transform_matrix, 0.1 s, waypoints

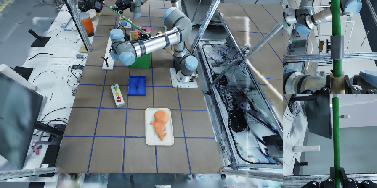R 689 -53 420, 72 69 -3, 4 1 100, 9. L 386 326 428, -74 -67 -1, -2 0 100, 24. Camera 455 1131 1014, -2 -48 -87, -100 -1 3
right matrix: -0.695 0.037 0.718 0.689 0.719 0.009 0.695 -0.053 0.020 0.999 -0.033 0.420; gripper: 0.009
left matrix: 0.669 -0.018 -0.743 0.386 -0.743 0.000 -0.669 0.326 0.013 1.000 -0.013 0.428; gripper: 0.024

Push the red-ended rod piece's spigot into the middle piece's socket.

right matrix: -0.694 0.046 0.718 0.688 0.719 0.008 0.695 -0.052 0.026 0.999 -0.039 0.420; gripper: 0.000
left matrix: 0.669 -0.019 -0.743 0.386 -0.743 0.001 -0.669 0.326 0.013 1.000 -0.013 0.428; gripper: 0.000
